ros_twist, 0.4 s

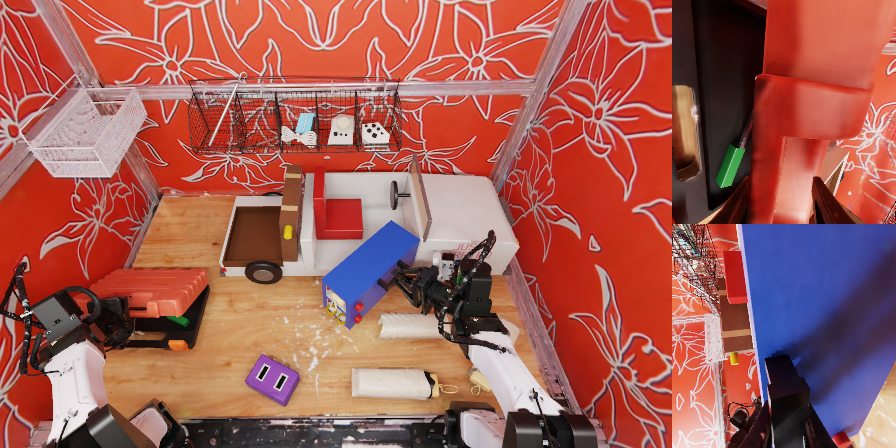R 303 -190 179, 62 73 -29, -20 -20 -96, 21. L 251 439 133, 73 8 -67, 66 10 74, 41. Camera -127 -54 874, 65 1 -76, 0 -100 -1

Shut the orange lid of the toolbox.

right_twist: {linear: {x: 0.000, y: 0.000, z: 0.000}, angular: {x: 0.00, y: 0.00, z: 0.00}}
right_gripper: {position: 0.000}
left_twist: {linear: {x: -0.068, y: -0.001, z: -0.098}, angular: {x: 0.00, y: -0.12, z: 0.06}}
left_gripper: {position: 0.040}
